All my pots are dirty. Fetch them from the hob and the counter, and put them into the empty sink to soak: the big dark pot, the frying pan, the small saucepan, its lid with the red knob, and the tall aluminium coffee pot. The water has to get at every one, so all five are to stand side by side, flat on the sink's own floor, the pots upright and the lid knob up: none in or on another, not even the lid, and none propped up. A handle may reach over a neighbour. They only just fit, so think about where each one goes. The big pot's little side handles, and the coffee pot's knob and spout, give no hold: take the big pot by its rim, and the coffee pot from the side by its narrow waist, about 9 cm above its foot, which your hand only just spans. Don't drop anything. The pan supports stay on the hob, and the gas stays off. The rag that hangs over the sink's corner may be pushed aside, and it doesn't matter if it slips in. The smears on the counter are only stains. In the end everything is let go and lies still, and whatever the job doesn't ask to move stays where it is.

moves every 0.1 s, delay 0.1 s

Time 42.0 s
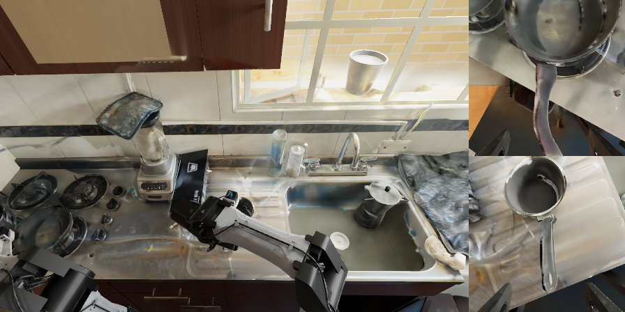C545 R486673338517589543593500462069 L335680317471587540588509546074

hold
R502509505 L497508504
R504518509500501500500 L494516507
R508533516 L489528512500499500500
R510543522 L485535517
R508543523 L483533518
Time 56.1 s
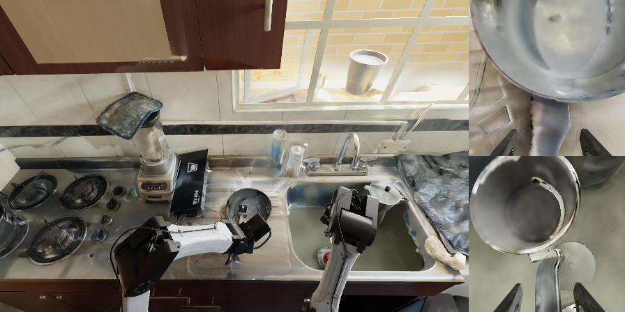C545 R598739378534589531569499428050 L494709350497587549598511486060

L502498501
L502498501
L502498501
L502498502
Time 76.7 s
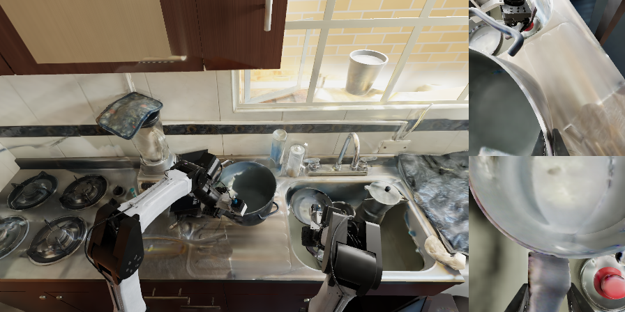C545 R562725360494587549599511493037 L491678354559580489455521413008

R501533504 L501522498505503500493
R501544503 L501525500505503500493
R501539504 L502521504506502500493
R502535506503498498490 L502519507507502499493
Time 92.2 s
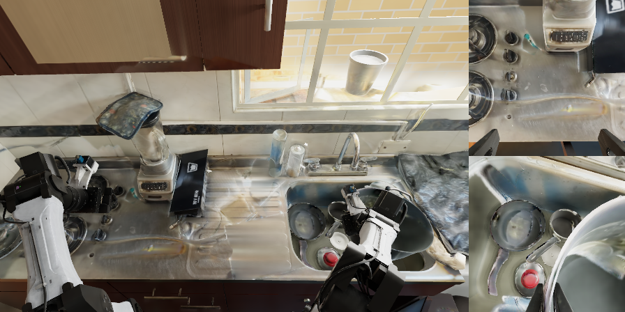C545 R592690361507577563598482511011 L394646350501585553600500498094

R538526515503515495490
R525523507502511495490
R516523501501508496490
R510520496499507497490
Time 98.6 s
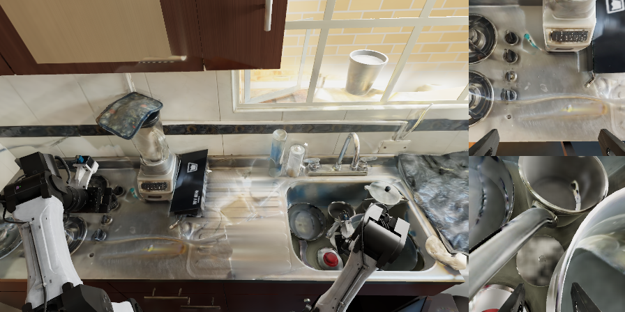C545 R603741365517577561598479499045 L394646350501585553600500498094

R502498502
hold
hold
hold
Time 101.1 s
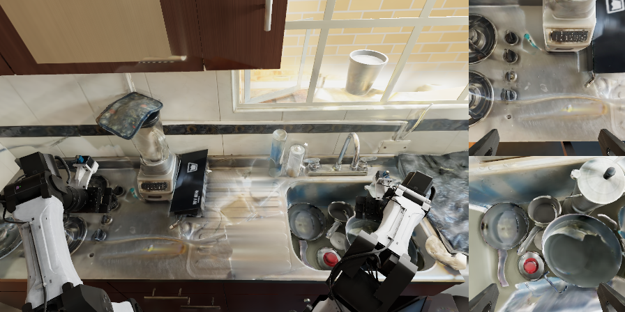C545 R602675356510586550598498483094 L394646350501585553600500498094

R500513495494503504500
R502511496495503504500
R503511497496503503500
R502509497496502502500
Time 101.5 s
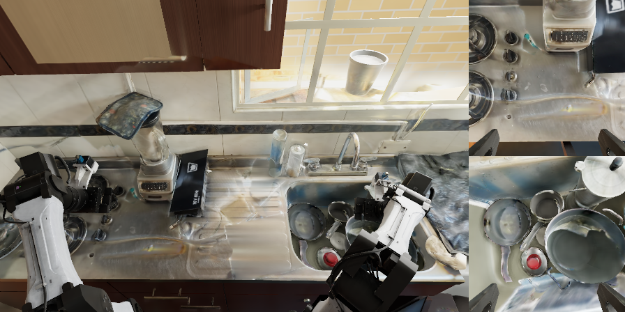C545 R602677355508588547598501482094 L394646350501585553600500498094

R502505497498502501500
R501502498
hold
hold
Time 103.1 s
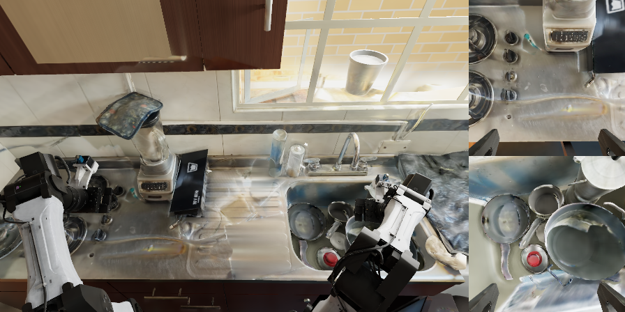C545 R602678355508589545598501480094 L394646350501585553600500498094

done
